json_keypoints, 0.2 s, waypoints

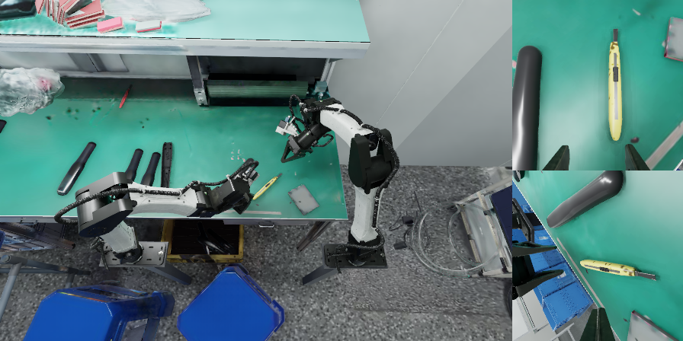R 309 -132 104, -35 63 -69, 37 -59 -72, 0. L 200 -3 62, 51 -47 -72, -68 -74 0, 44. Camera -168 -17 951, 45 -2 -89, 0 -100 2
{"right": {"points": [350.3, -208.0, 187.2, 305.1, -126.2, 111.2, 312.4, -137.9, 96.8]}, "left": {"points": [139.2, 53.0, 148.7, 178.6, -26.5, 61.9, 221.5, 20.4, 61.8]}}

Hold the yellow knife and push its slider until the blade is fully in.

{"right": {"points": [348.0, -207.4, 185.9, 300.0, -125.3, 112.0, 306.9, -137.0, 97.3]}, "left": {"points": [141.3, 35.6, 150.6, 183.3, -47.9, 69.1, 226.5, -2.4, 68.8]}}
